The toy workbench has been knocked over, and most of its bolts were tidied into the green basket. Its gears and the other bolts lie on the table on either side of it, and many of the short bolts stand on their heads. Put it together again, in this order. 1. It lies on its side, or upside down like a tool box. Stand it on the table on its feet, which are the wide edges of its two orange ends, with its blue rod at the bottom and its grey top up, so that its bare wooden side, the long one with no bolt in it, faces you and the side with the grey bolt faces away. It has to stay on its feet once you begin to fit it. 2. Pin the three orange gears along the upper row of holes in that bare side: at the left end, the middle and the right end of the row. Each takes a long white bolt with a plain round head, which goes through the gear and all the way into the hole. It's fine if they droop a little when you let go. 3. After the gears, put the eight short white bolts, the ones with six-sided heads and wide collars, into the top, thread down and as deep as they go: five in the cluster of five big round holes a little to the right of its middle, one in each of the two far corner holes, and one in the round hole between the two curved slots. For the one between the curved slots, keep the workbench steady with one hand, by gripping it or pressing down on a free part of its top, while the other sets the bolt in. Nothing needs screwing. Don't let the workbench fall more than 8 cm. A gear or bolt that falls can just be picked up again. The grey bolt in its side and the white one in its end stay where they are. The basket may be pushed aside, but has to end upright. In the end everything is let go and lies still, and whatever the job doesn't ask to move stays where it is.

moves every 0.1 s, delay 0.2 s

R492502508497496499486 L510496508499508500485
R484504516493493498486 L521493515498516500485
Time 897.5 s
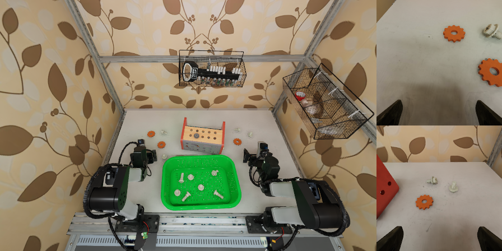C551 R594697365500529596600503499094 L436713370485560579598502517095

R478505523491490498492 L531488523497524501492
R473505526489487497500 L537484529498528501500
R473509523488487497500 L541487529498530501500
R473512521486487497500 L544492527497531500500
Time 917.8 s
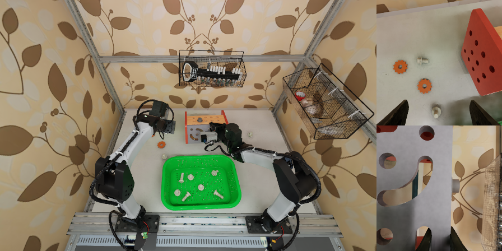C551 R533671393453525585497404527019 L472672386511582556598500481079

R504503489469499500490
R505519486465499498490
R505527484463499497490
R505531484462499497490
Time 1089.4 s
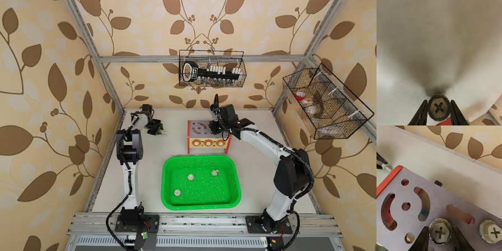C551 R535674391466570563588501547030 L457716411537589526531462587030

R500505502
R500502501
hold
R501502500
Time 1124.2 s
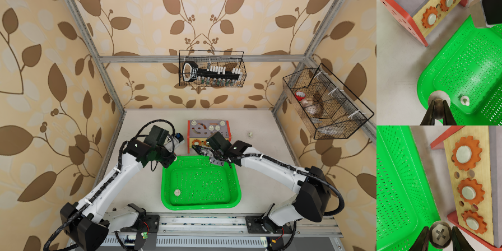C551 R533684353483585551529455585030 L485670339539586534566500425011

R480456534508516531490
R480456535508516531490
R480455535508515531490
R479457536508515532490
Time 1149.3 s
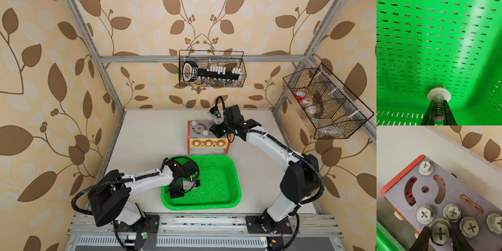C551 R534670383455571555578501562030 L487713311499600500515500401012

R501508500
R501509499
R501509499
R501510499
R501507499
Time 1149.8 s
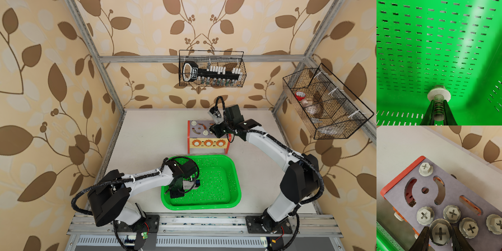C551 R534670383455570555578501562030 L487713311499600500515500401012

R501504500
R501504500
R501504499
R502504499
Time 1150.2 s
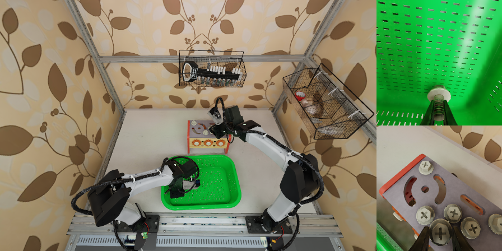C551 R534671383455570555578501563030 L487713311499600500515500401012

R502501499
R502497499
R502494498
R503491498
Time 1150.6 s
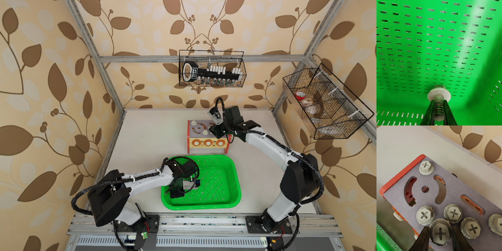C551 R534671383454570555578501563030 L487713311499600500515500401012

R503492498
R503492498
R502493498
R502494498
R502494498
R502494499
R502494498
R502494498
R502495499
R502494500
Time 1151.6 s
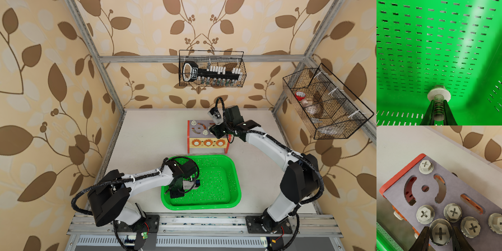C551 R534671383455571554578501563030 L487713311499600500515500401012

R500494500
R499495501
R499495502
R499495502
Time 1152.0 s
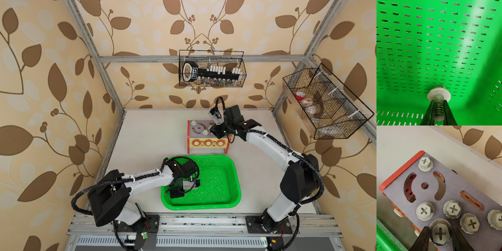C551 R535671382456572553578502562030 L487713311499600500515500401012

R499496502
R499496502
R499496502
R499496502
R499497502
R499497501
R499497501
R499498501
hold
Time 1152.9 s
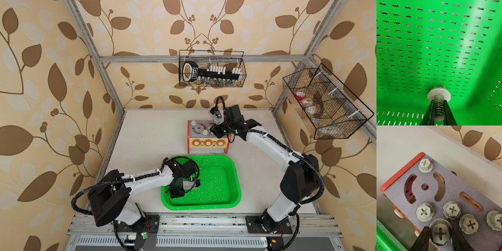C551 R534670383456572554578501562030 L487713312499600500515500401012

hold
hold
hold
R499500499
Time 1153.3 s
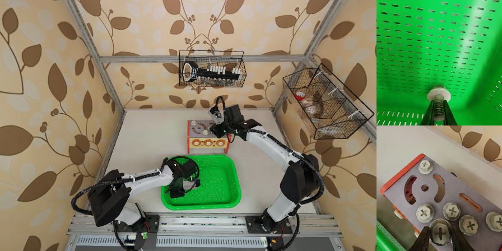C551 R534670383455571554578501562030 L487713312499600500515500401012

R497500499
R497501500
R498503500
R498506500
R498509499
R498510498
R499511497
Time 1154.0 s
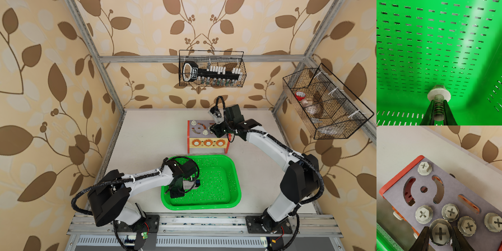C551 R534670384455570556578500562030 L487713312499600500515500401012

R499512496
R500513495497499499490
R500511496
R499508497
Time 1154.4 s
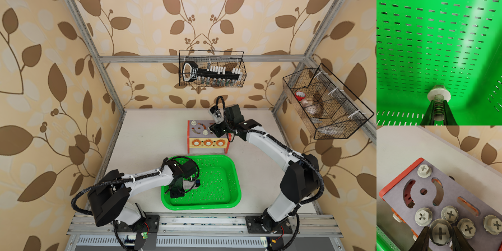C551 R534670384455569556578500562030 L487713312499600500515500401012

R498504498
R499504498
R499504498
R499504498
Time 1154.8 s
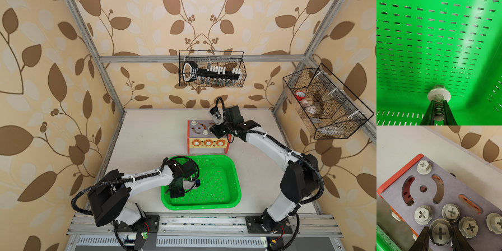C551 R534671384455570556578500562030 L487713312499600500515500401012

R500503498
R500504498
R500503498
R500503498
R500503498
R500503498
R500503498
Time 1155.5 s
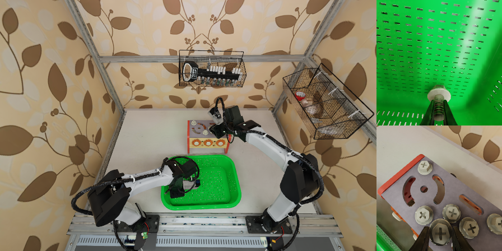C551 R534671383455570555578501563030 L487713312499600500515500401012

R500503499
R500503499
R500503499
R501503499
R501503499
R501503499
R501503499
R501503499
R501500499
R501497499
R501494499
R501491498
R501491499
R500487501
R499488503503501501490
R499489503503501501490
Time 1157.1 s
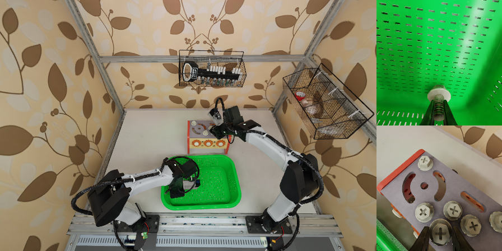C551 R534672382456572553578502563030 L487713312499600500515500401012

R499489503503501501490
R499489503503500501490
R499489503503500501490
R499489503503500501490
R499489503503501501490
R499489503503501501490
R499490503503500501490
R499490503503500501490
R499492503503500501490
R499493503503500501490
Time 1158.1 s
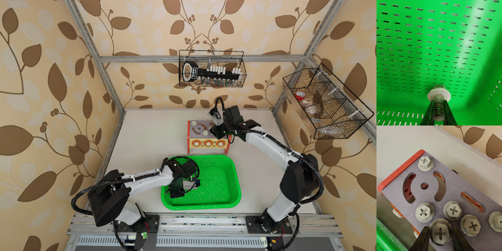C551 R534672382456573553578501563030 L487713312499600500515500401012

R500494503
R500494503
R500494503
R500494503
R500494503
R500495502
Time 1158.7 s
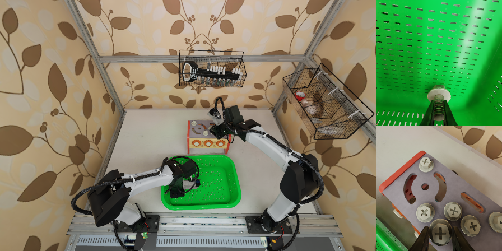C551 R534671382456572553578501563030 L487713312499600500515500401012

R500496502
R501496501
R501497500
R501498500
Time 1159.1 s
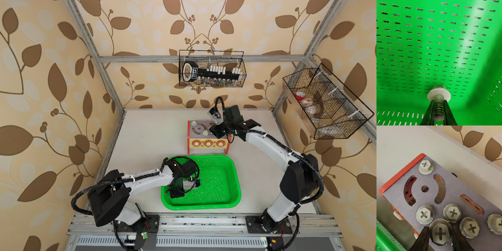C551 R534671383455571554578501563030 L487713312499600500515500401012

hold
hold
hold
hold
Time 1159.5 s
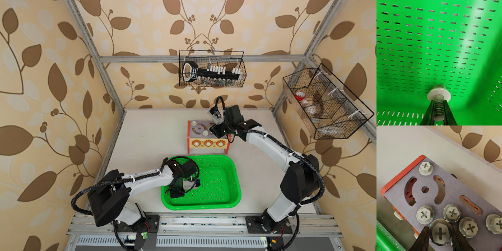C551 R534670383455571555578501563030 L487713312499600500515500401012

R501501499
R501501498
R501503498
R501505498
R501508499
R501512498
R501513497
R502514496
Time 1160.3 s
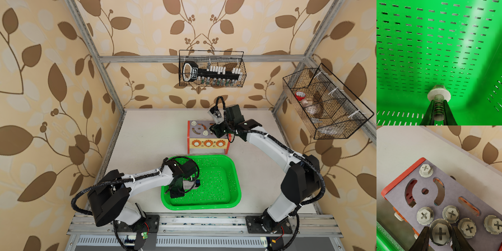C551 R534669383455570556578500563030 L487713312499600500515500401012

R502513496
R502512496
R502512496497500499490
R502512496497500499490
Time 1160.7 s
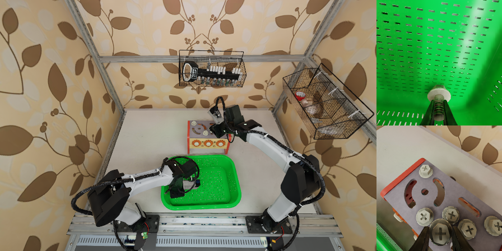C551 R534669383455569556578500563030 L487713312499600500515500401012

R502510497
R501507498
R500504499
R500504498
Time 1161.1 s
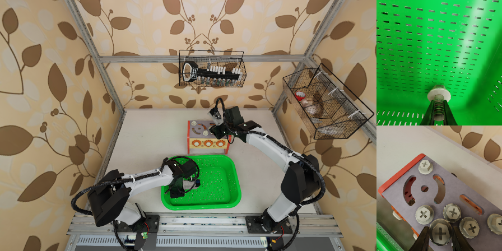C551 R534671382455570555578500563030 L487713312499600500515500401012

R500504498
R500504498
R501503499
R501504499
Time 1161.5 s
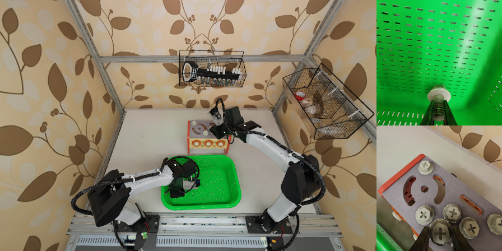C551 R534671383455570556578500563030 L487713312499600500515500401012

R500504499
R499503498
R500503498
R500503499
R500503499
R500503498
R500503498
R500503499
R500503499
R501503499
R500503499
R500500497
R500496496
R501497497
R501499497
R501502498
R500501500
hold
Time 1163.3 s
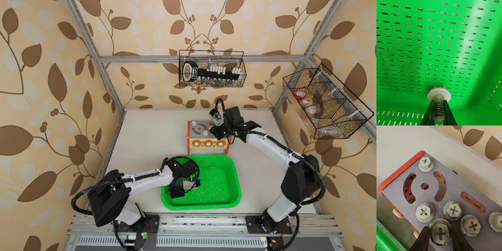C551 R534672382456571554578501563030 L487713312499600500515500401012

hold
hold
R499498501
R499498501
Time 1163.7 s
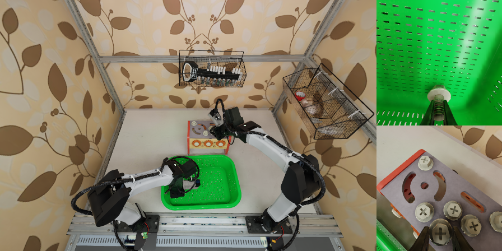C551 R535673381456572554578501563030 L487713312499600500515500401012

R499497501
R499497501
R499496501
R499496501
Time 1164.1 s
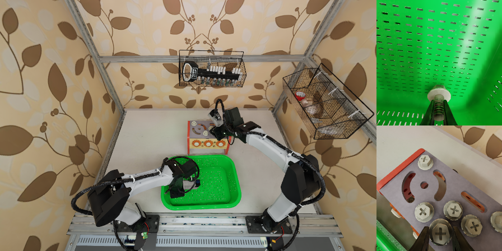C551 R535673381456572554578501563030 L487713312499600500515500401012

R499496501
R499496501
R499497501
R499497501
R499497501
R499497501
R499497501
R499497501
R499497501
R500497501
R500498501
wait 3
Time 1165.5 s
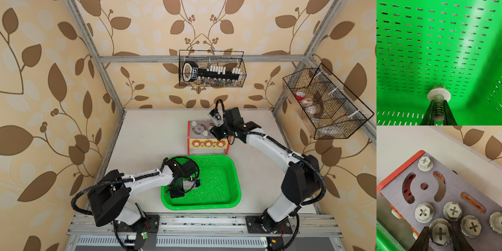C551 R534673382455571554578501563030 L487713312499600500515500401012

R499502500
R499505500
R499508500
R499510499
R499510500
R499510500
R499508501
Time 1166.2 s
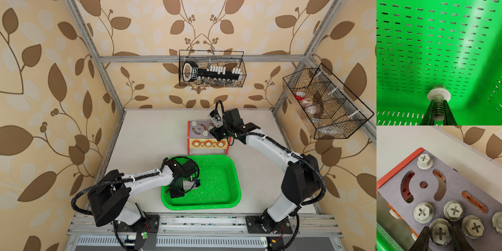C551 R534675382455571554578501563030 L487713312499600500515500401012

R499505501
R499502501
R499502501
R499503500
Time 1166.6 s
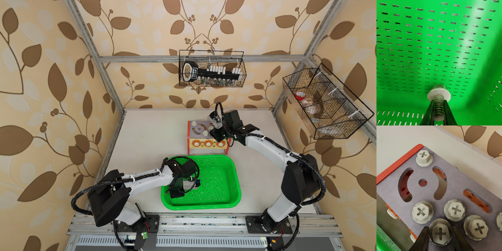C551 R534677382455571555578501563030 L487713312499600500515500401012

R499503500
R499503500
R500503500
R500503500
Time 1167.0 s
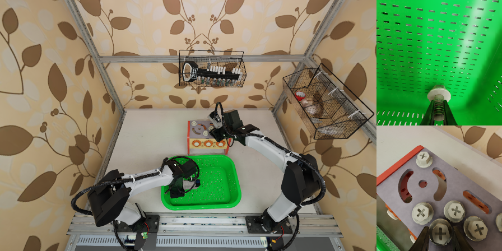C551 R534676382455571555578501563030 L487713312499600500515500401012

R500503500
R500503500
R500502500
R500502500
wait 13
R500502500500500500515 L500485499
R500502500500500500515 L499470499
R500502500500500500513 L500457500
L498466499
L496468499500500500490
L495469499501500500490
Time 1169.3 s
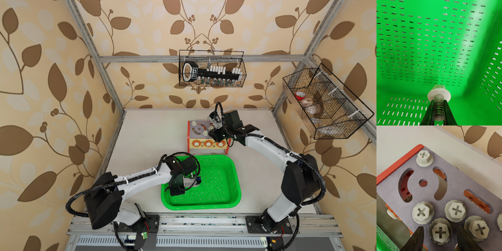C551 R534677381455571555578501563043 L488704313502600502515501401012

L498461503503500498490
R502485498498500501500 L505465511508501493490
R505470496496500502500 L508475516511502491490
R506465496495500503500 L507487515510502492490
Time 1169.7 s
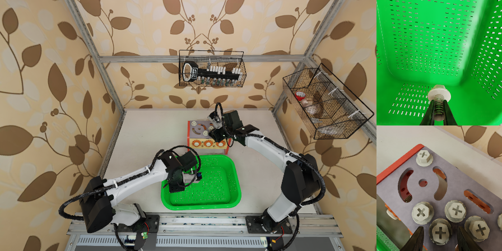C551 R534677381455571555578501563043 L489693313505600504515504401012

R505470496490499506500 L513490522513502489490
R506485493484498508500 L519490528517502485490
R507496491478497510500 L523489532520502483490
R505500489475497511500 L525488534522503482490
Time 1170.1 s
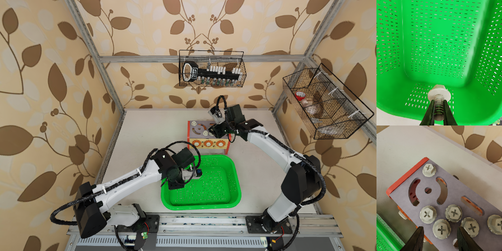C551 R534668382452570552577506564043 L491687317514598513515511402012

R502499487474497513500 L528486536523502481490
R500495486475497514500 L529485538524502480490
R500493485475497515500 L530483539525501480490
R501492485474497515500 L531480540526501479490
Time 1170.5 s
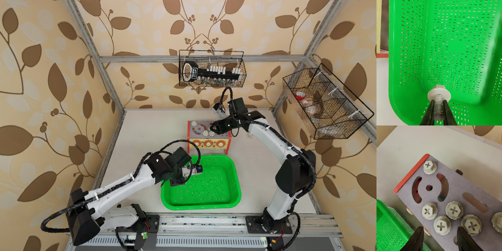C551 R535668383444574537575526561043 L496685324530591529515526405012

R501491484474498515500 L531477541527500478490
R501492484474498516500 L531474541528499477490
R500491482474499516500 L531470541529499477490
R500490483474499517500 L532467541529499476490
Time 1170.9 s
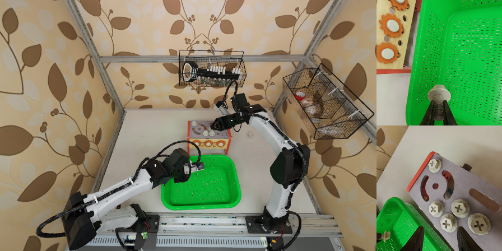C551 R536668382434572522569548554043 L502684332543579544519540410012

R500489484474500517500 L531464542530498476490
R500488485474500517500 L531463541530497475490
R500487485474501518500 L530464540530497476490
R500486485475501518500 L528463539530496476490
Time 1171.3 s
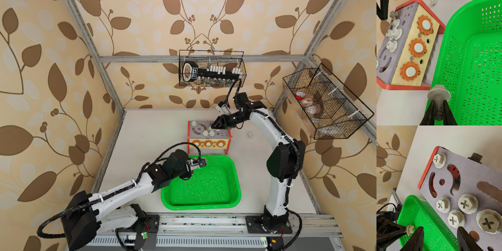C551 R536667381424565508562567542043 L509681340555559559527554420012

R501485485475502519500 L527459539530496475490
R501484487475502519500 L525456538531495473490
R500484489481501515500 L517457528525496478490
R500485490482501514500 L513457523524496478490
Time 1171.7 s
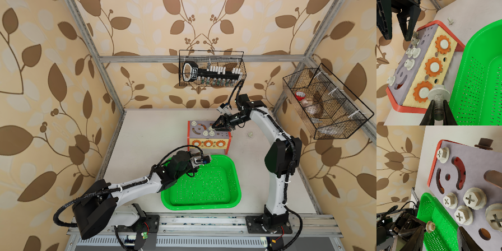C551 R536667380416554498552582525043 L518679350561538570536565433012

R500484491483502514500 L510456521523496479490
R501484492484502514500 L510462520522496480490
R502487493486502511500 L505470515517497484490
R500491490487501509500 L504467512517497485490
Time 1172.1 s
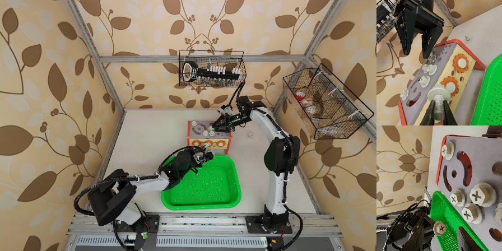C551 R535665379410544493543590513043 L523675357563518575547569445012

R498495488487501508500 L502464511516497485490
R497496487488501508500 L503468511515497486490
R497492488491501508500 L504470511514497486490
R497484488494501508500 L504468512514497486490
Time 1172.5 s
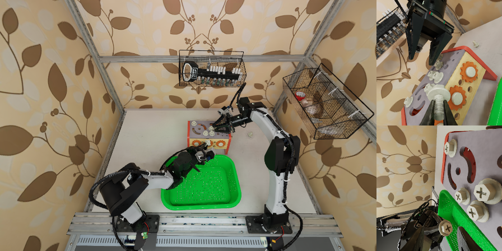C551 R535666378408538491538593504043 L525673360563507578552570451012

R497478487496500508500 L503467511515497486490
R497474486497500508500 L502468509514497487490
R497473487499499507500 L499471507512498488490
R498474488499499506500 L498473505510498490490
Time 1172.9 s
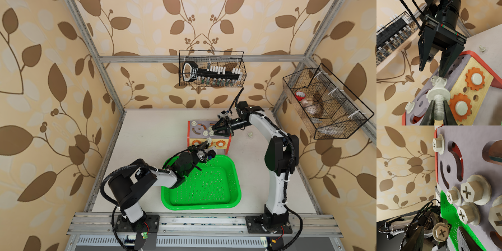C551 R534670377407534490535594496043 L527672362562499579557570457012

R499476489500499506500 L497474503509498491490
R499477489499499505500 L498477503508499492490
R500477489499499505500 L498479503507499492490
R500479490500499504500 L498480503507499492490
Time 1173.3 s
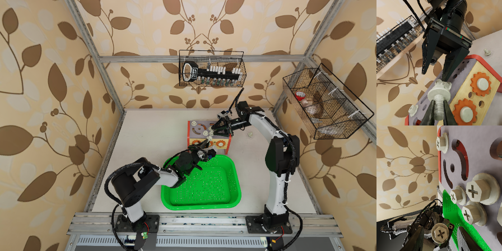C551 R534668377406532490533594495043 L527670363561495579559570460012

R500486493 L498481502506499493490
R500494496 L498484500505499494490
L498487500504499496490
R500503500 L499492500502500497490
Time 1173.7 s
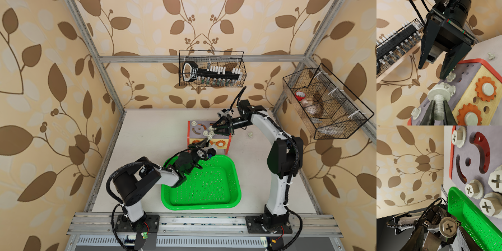C551 R534662374405529490529596497043 L527668364560490579562569462012

R500503501 L500496500
R500503502
R500502502
R500503502 L500502500
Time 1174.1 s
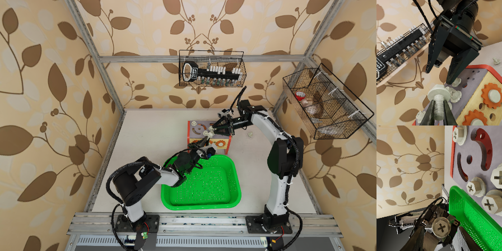C551 R534662374405528489529596495043 L527664364559485579564568465012

R500503502 L500502500
R500502502
R500502502 L501502499
R500502502 L501502499
R500503501 L501502499
R500503501 L501502499
R500503501
R500503501 L501502499
R500503501 L501502499
R500503501 L501502499
R500503501 L501502499
R496504496
R493504493
R492504490
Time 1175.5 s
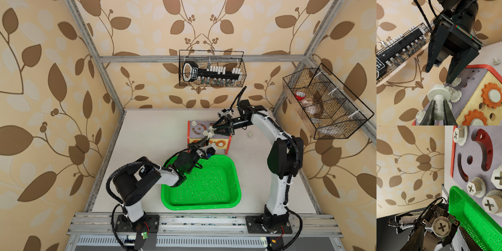C551 R534662374405528489529596496043 L527665364559486579564568464012

R494498491
R496491492
R497487492504501500500
R496488490504501500500
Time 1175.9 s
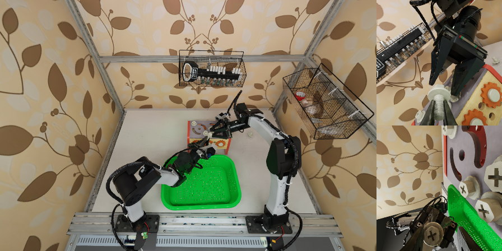C551 R531667372405528487529595492043 L527665364559486579564568464012

R495490490503500500500
R496492490
R497491492
R498491492
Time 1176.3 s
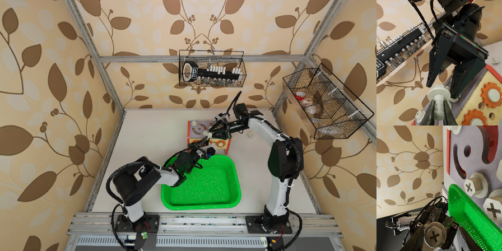C551 R530666371405528487529596493043 L527665364559486579564568464012

R498491492
R498491491
R498490491
R498490491
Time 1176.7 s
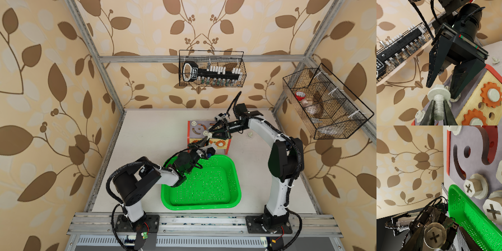C551 R530666371405528488529596493043 L527665364559486579564568464012

R498491492
R497492493
R496494493 L499502501
R496496494 L499503501
